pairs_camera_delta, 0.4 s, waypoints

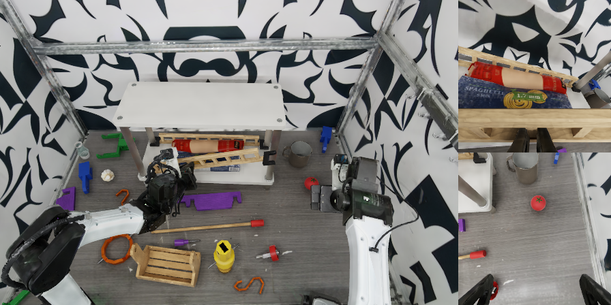R 282 123 753, 6 8 99, 100 6 -7, 92. L -128 42 887, 28 -57 78, 90 -12 -41, 10. Camera 889, -1 -63 -77

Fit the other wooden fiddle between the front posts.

R: position x=+0 y=+0 z=+0 rotation rx=+0.1 ry=+0.0 rz=+0.1 grip=+1 | L: position x=-10 y=+5 z=+1 rotation rx=+0.3 ry=-1.6 rz=+1.6 grip=-10
